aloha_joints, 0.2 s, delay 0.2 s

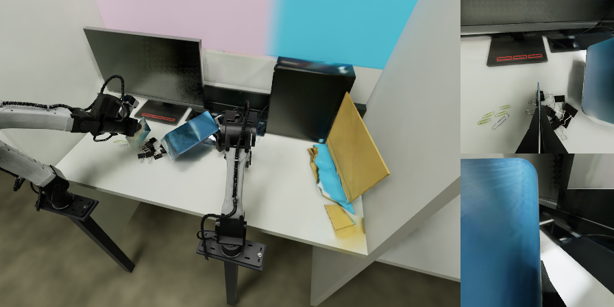R joints 9 129 51 67 -51 -8, 445 -110 54, 49 86 -13, 87 -50 -2, 2. L joints -29 74 39 -8 -13 -16, 332 170 122, 74 -15 -66, -16 -99 5, 2. Camera -280 -387 767, 65 18 -74, 26 -96 0
[-0.504, 1.297, 0.689, -0.137, -0.230, -0.272, 0.03, 0.153, 2.260, 0.885, 1.163, -0.890, -0.147, 0.03]

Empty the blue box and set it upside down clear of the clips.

[-0.505, 1.207, 0.685, -0.145, -0.227, -0.262, 0.00, 0.153, 2.260, 0.885, 1.163, -0.890, -0.147, 0.00]
